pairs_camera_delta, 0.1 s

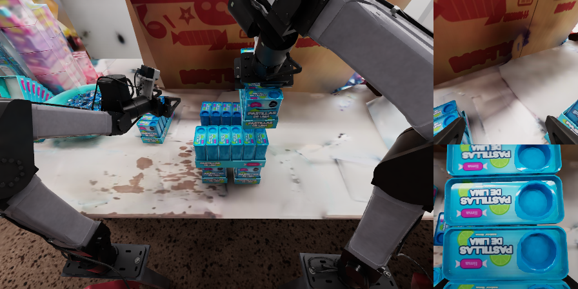R 108 -157 465, 7 6 100, 100 -1 -7, 81. L -173 -171 640, 56 -45 69, 82 42 -39, 91. Camera 564, -3 -67 -74

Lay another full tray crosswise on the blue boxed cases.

R: rotation rx=+0.0 ry=+0.0 rz=+0.1 grip=-19 | L: position x=-45 y=+0 z=+14 rotation rx=+2.7 ry=-8.1 rz=-12.0 grip=+1
